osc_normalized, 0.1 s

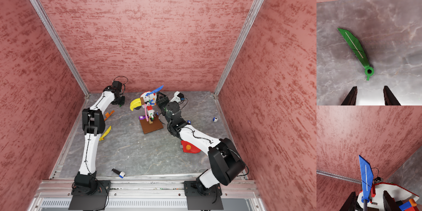R 424 -70 315, 94 34 0, 12 -33 -94, 35. L 586 251 57, 40 10 -91, 1 -99 -11, 36. Camera -124 -60 889, 64 0 -77, 0 -100 0

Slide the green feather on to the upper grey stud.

[0.000, 0.000, 0.000, 0.000, 0.000, 0.000, 0.24, 0.000, 0.000, 0.000, 0.000, 0.000, 0.000, 0.18]
